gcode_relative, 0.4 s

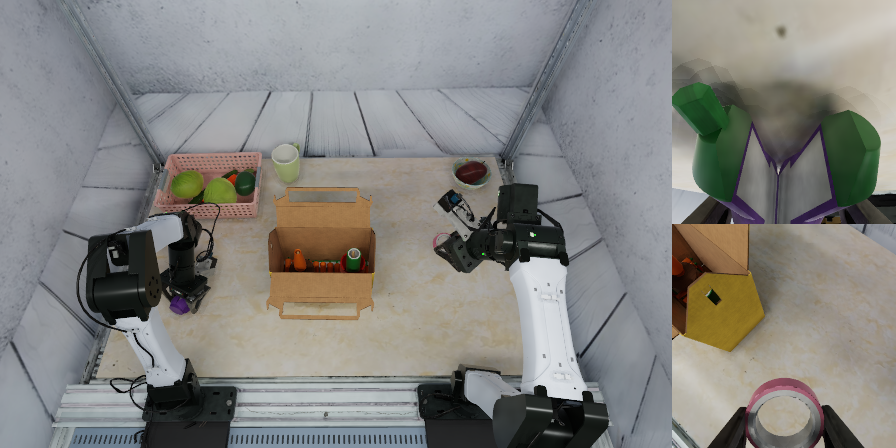R 266 -257 258, 48 41 -78, 64 -76 0, 47. L 234 369 27, -40 20 -89, -43 -90 0, 68. Camera -140 -36 950, 55 1 -83, 0 -100 -2

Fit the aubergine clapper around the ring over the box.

T1 G91 G1 X0.0 Y0.0 Z0.0 A0.0 B0.0 C0.0 S3.2
T2 G91 G1 X-3.1 Y1.7 Z1.0 A-7.6 B-13.4 C-0.4 S68.1
